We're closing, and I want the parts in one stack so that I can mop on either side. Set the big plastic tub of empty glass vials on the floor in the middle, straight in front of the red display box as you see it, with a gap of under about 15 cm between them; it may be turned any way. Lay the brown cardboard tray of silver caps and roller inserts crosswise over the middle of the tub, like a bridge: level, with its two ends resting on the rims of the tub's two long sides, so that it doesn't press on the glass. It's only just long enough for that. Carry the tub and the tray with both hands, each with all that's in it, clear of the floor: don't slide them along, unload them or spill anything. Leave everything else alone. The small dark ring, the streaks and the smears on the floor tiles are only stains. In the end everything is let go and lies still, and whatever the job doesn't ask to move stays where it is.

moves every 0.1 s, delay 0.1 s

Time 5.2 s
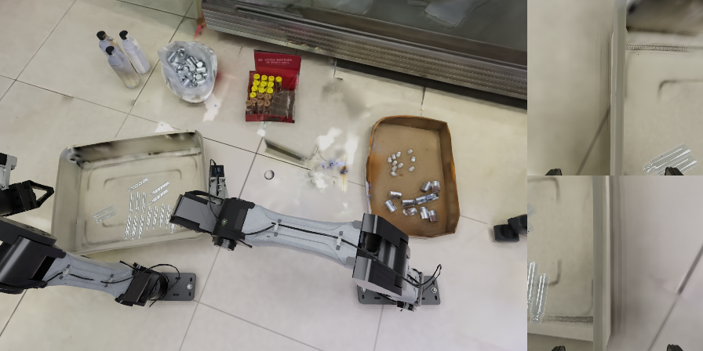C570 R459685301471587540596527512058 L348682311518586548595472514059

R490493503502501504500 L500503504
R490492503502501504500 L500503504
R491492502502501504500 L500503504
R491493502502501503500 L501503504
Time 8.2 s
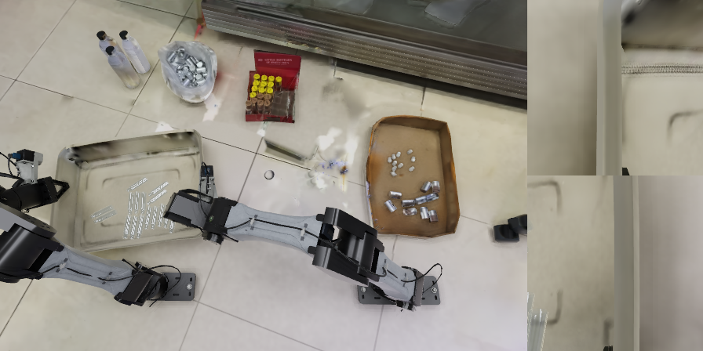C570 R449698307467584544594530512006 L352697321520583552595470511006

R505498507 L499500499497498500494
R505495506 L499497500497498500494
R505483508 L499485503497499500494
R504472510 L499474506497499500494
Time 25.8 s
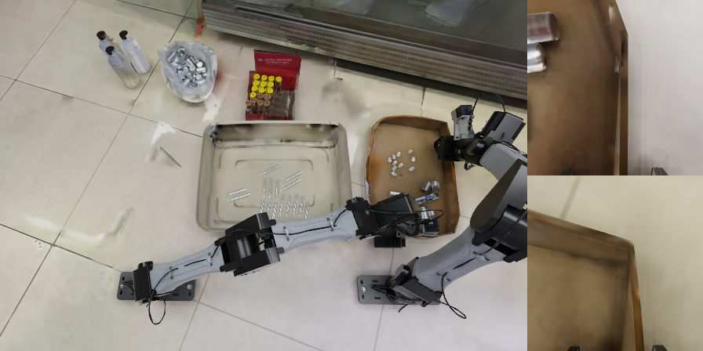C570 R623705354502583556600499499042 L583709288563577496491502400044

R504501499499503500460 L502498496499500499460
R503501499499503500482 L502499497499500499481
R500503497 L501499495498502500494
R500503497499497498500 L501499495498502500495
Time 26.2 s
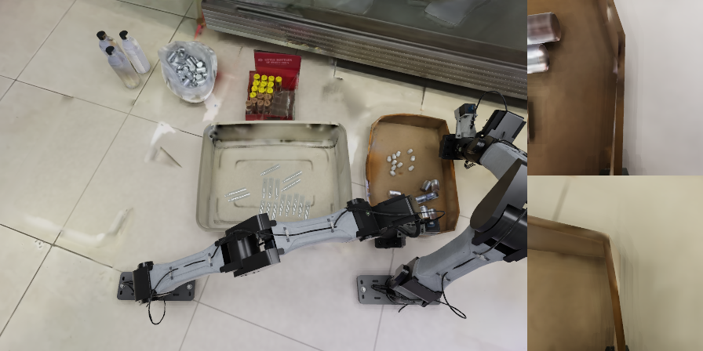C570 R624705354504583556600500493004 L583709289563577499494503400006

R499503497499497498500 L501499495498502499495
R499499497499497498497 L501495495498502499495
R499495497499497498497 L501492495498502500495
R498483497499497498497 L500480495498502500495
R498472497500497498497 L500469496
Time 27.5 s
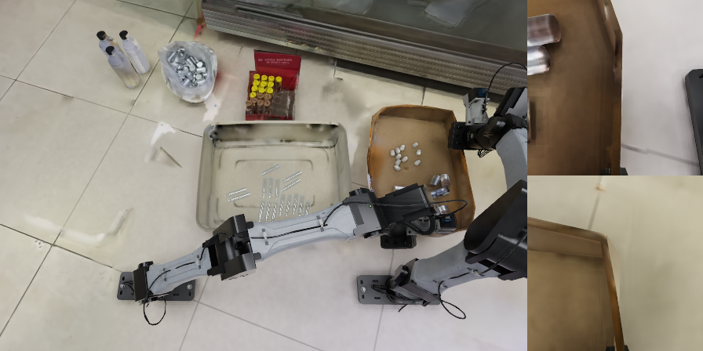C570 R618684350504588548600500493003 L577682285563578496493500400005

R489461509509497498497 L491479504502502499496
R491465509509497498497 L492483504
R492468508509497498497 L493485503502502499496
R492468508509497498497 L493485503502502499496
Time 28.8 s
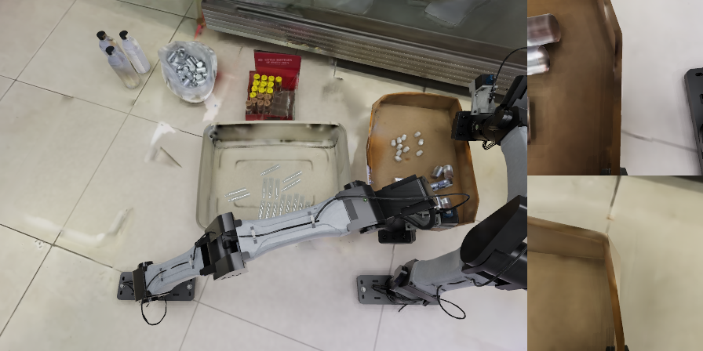C570 R616674352505584554600499493004 L575675287564577498493504400005

R498500502 L501504497
R498501501 L501504497
L501504496
L501504496
L501504496
L501504496
L501504496
L501504497
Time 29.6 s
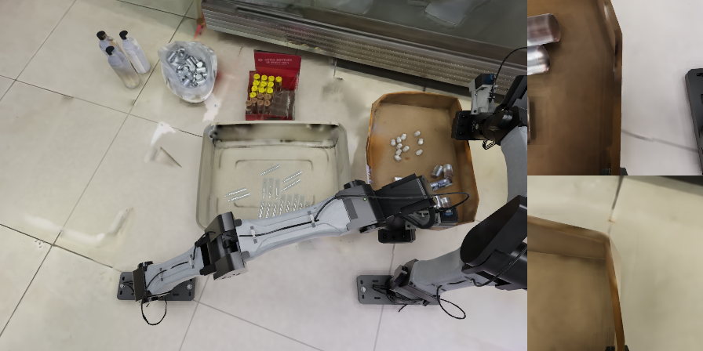C570 R616674353505583555600499494004 L575675288564577498493503400005

L501504497
L500504497
L500504497
L500504498
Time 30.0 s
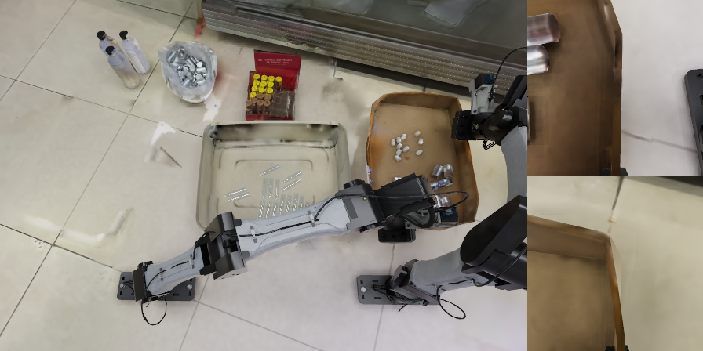C570 R616674353505583555600498494004 L575675288564577498493503400005

L500504499
L500504500
R496502499 L496504499
R492502499 L493505499
R480504498500499502497 L481505498
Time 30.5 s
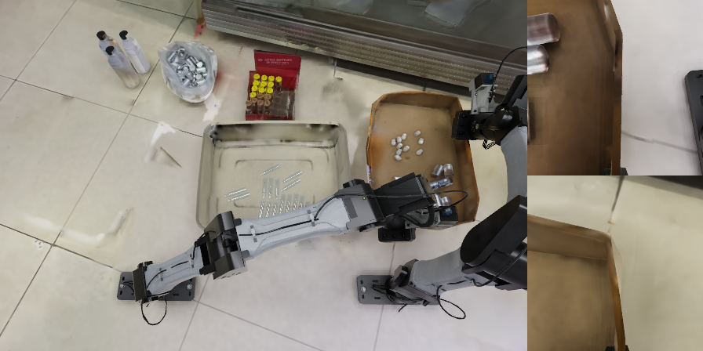C570 R616673353505583555600497495004 L575675288565576497493503400005

R470505496 L471504495
R463502493 L463503493
R460497492 L459500493
R459495492 L458499493502501502496
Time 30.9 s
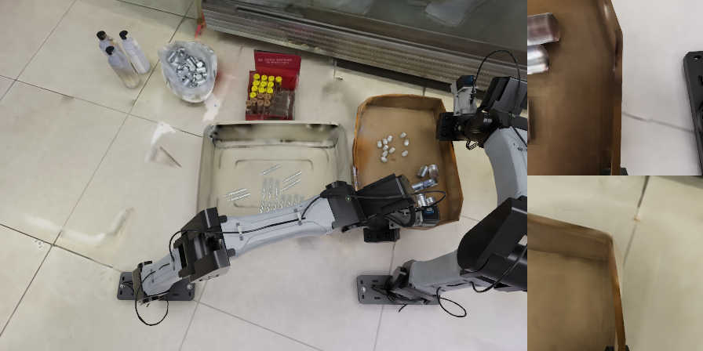C570 R606676354503584555600498498004 L566677288565576497495501400005

R460495493501502502496 L458500494502501502496
R461495493501502501496 L458500494
R461496493501503501496 L458501494502502502496
R461496493501503501496 L458501494502502502496
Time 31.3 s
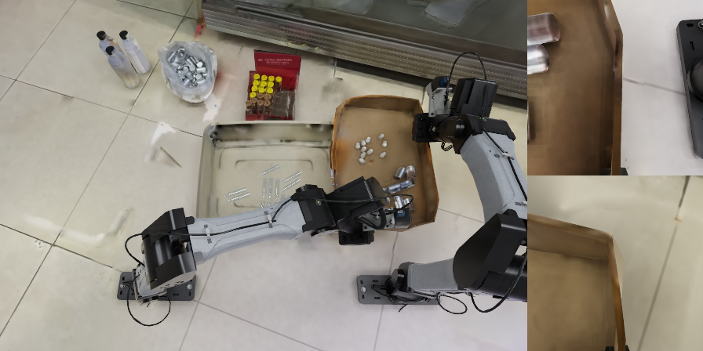C570 R591676353501584555600499499004 L552677287564577498496501400005

R462496493501503501496 L459501494502502501496
R463496493502503501496 L459501494502502501496
R463496493502503501496 L459501494502502501496
R463496493501503501496 L459501494502502501496
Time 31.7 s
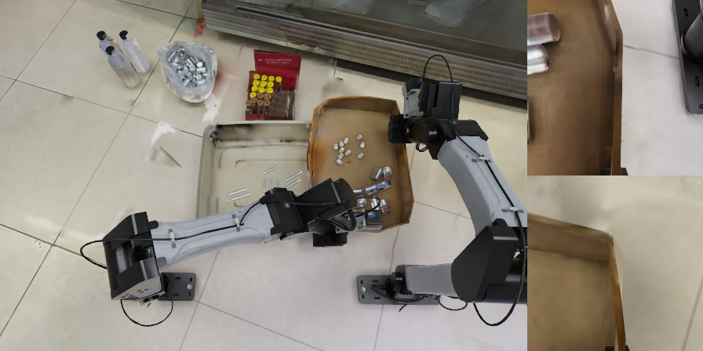C570 R577676353500583555600500500004 L538677286563577499497501400005

R463496494501503501496 L459500494
R463496494501503501496 L459500494502501501496
R464496495501503501496 L460500495
R464496496501503501496 L460500495
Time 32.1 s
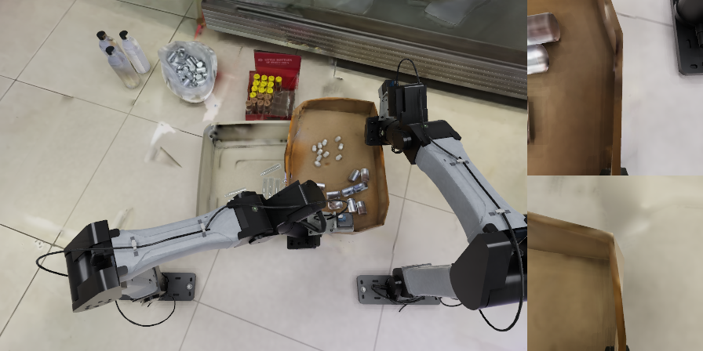C570 R563676352499583556600501501004 L525677285563578500497502400005

R463496497501503500496 L460500495
R461496499501503501496 L459499496502501501496
R459497500501503501496 L459498496
R459498500500503501496 L459499496
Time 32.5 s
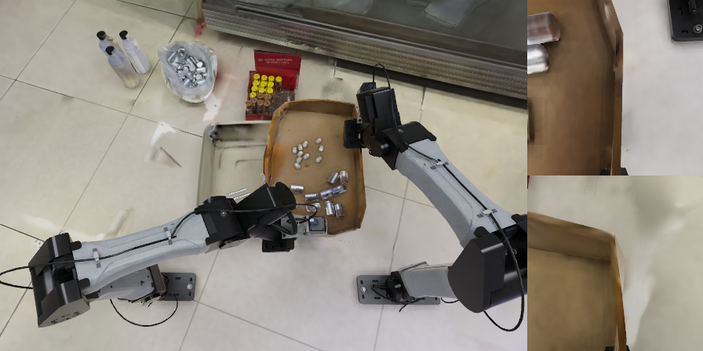C570 R548676350498582557600501502004 L509677283562578500497502400005

R459499501500503500496 L460500497
R461501501501503500496 L461503497503501500496
R464504501501504500496 L464505497503501500496
R477503501500504500496 L476504498503501501495
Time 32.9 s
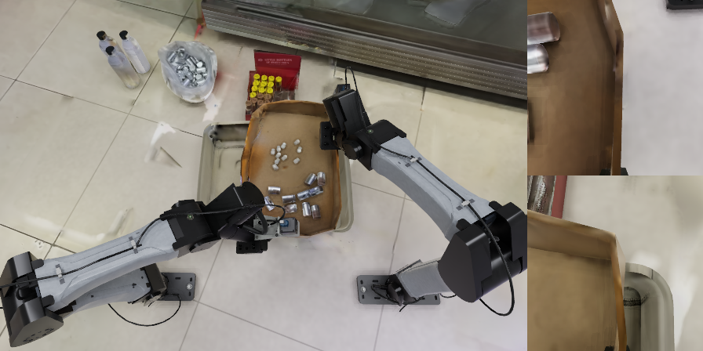C570 R536676350497582557600502503005 L498678283563578500498502400005

R482505503501504500496 L481506500503501501495
R485507503501504500496 L483510501503501501495
R488506504501504500496 L485509501504500501495
R491508504501504500496 L489510501504500501495
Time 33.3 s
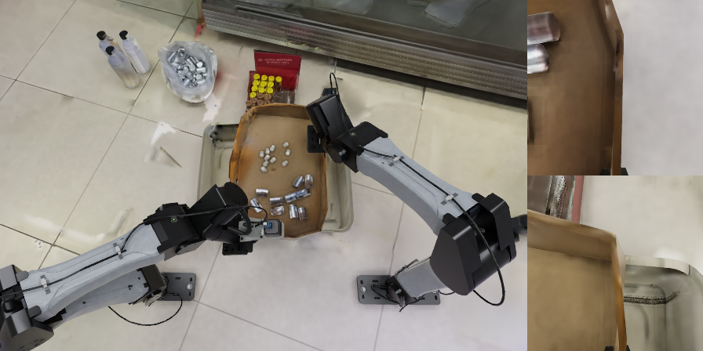C570 R529679349497582557600502502005 L491680282562578499497501400005

R494508505502504500496 L492512502504500502495
R496508505501504500496 L494510502504500502495
R498510503501504500496 L496511501503500502495
R500512502500505500496 L497511500503501502495
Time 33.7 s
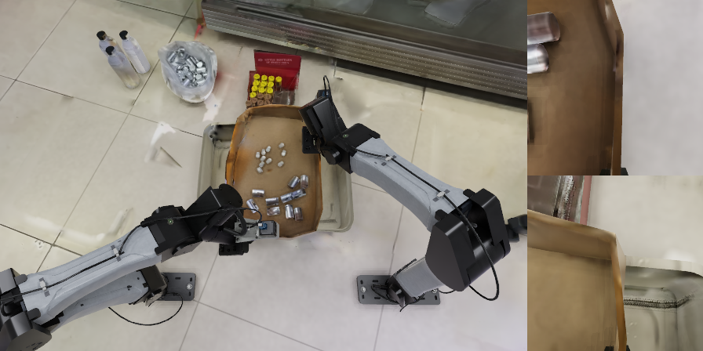C570 R527680350497582558600502503005 L489682283563578501498503400005

R501515501500505500496 L497513499502501502495
R501515501499505500496 L497511499502501502495
R502516500499505500496 L498510499502501502495
R503517500499505500496 L498511499502501502495
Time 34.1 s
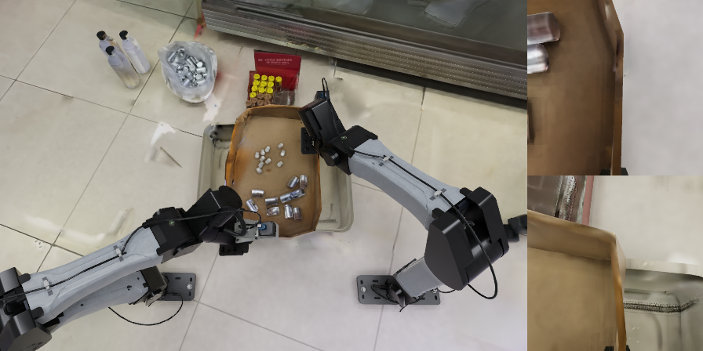C570 R526682351496581559600502504005 L489684283563578502498504400005

R503517499498505500496 L498509498
R504516498498505500496 L499507497
R504516498497505500496 L499505497
R504516497497505500496 L499504496
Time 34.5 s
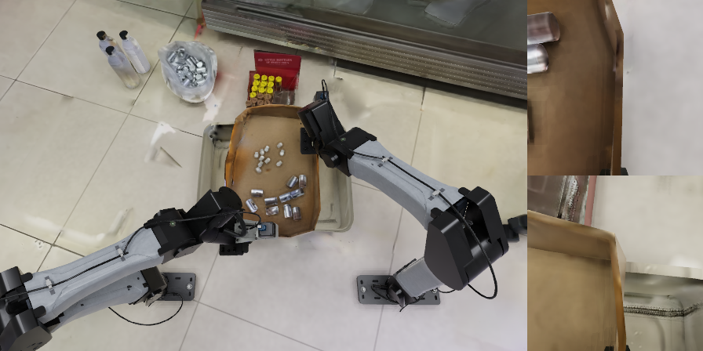C570 R526682351496580560600503504005 L488686284562578503499505400005

R505515497497505500496 L500504496
R505515497497505499496 L500504496
R505514497497505499496 L500503496
R505513498497505499496 L500502497
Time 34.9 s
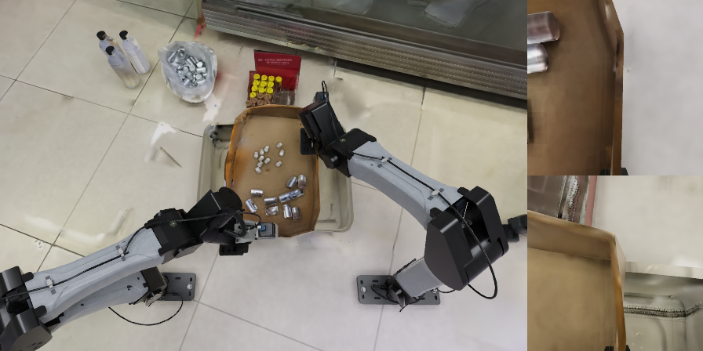C570 R526683351496579561600503503005 L488686284562578503499505400005

R505512498497505499496 L500502497
R505511498497504499496 L501501497
R504509498497503499496 L501500497
R504508498497502499496 L501500497
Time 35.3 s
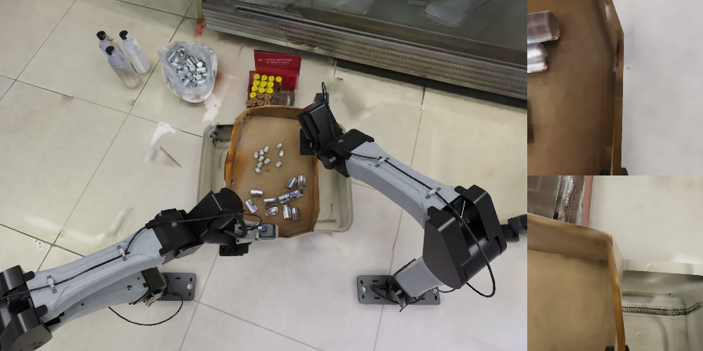C570 R526684351497580560600503501004 L488687283561579504498506400005

R504507499 L501500497
R504506499 L501500497
R503506499 L501499497
R502501499499500500533 L501498499500501500532
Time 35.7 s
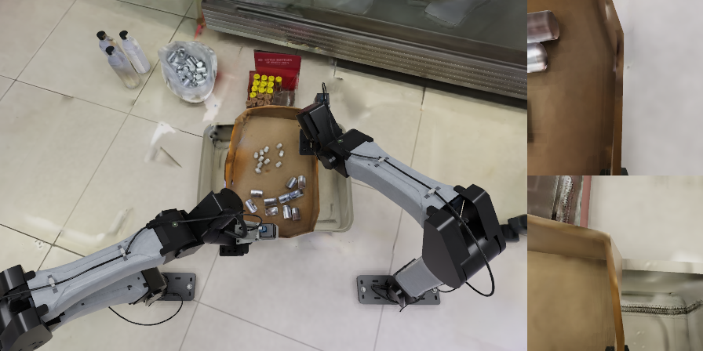C570 R526684351497580560600503500004 L488687283561579504498506400005

R500496500500500500533 L500496501500500500532
R503491501501502500525 L499490510503496500525
R510481506504507500506 L495486525508490501506
R513469507505509501500 L493475530511488502500
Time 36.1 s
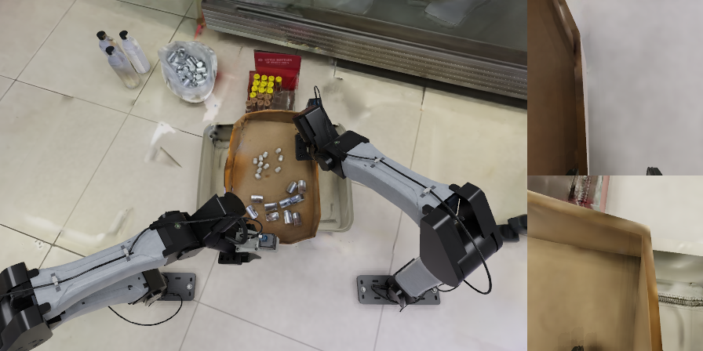C570 R522687348492583555600503509039 L489688275562578488488495401040

R512457507507510502500 L492465533513488502500
R511444510509510503505 L491455537515487500505
R511435511512510504505 L492447541517487498505
R517427511513511505510 L485445541518486497510
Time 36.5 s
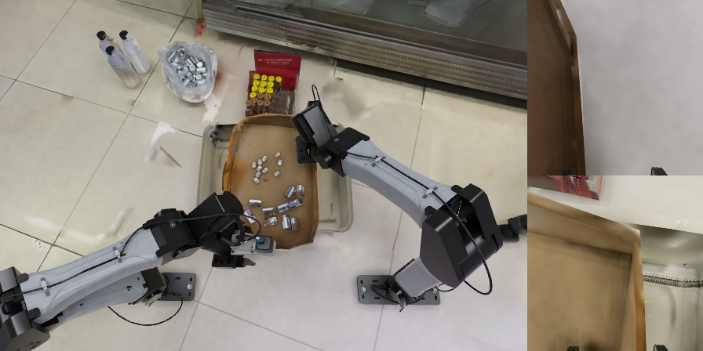C570 R523685344495587549600500510044 L485683272558580483485489402044

R523426508513511505508 L478446541519486498509
R528430508513511505511 L474452540519487498512
R531436509513511505508 L474456540519487499508
R529446511512511505507 L478465538518488500507
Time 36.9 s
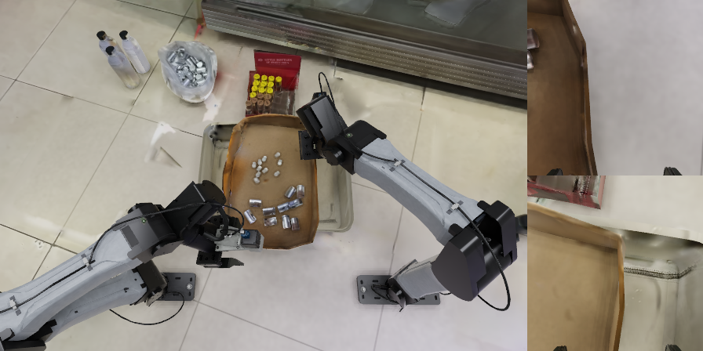C570 R525673342494586551599501511058 L480672273560578484487489401059

R528453512511512504500 L482472537518488501500
R524460513511512504500 L487478535518489501500
R521463513511511503500 L489483535517488502500
R521464514511512503500 L490484535517487503500
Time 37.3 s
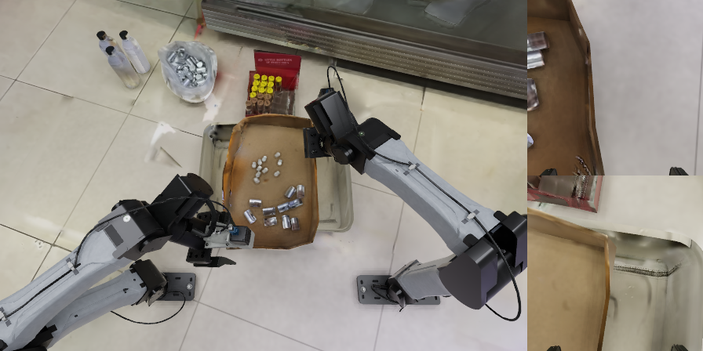C570 R527669341493586551599502511063 L477667274562577484486491401063

R521465514511512504500 L490485535517487503500
R521465514511512504500 L490485535517486503500
R520465514510512504500 L489486535516486503500
R517469512509511503500 L489490532515487505500
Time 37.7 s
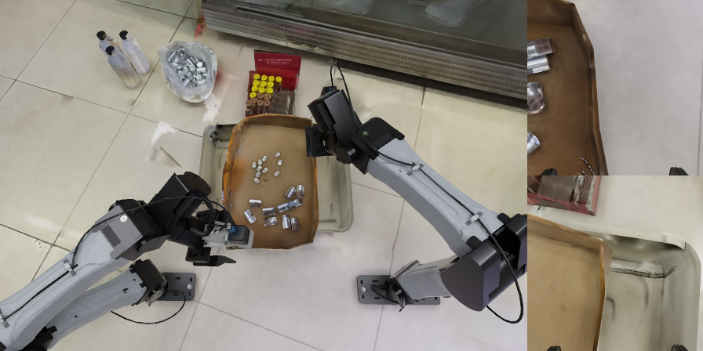C570 R529665342492584554600503509063 L477664276565575488488495401063

R512481508506509501500 L490498527512489506500
R509495504503506499500 L490504522509491507500
R505501502501504499500 L491506518508492507500
R503502501 L493505514506494506500
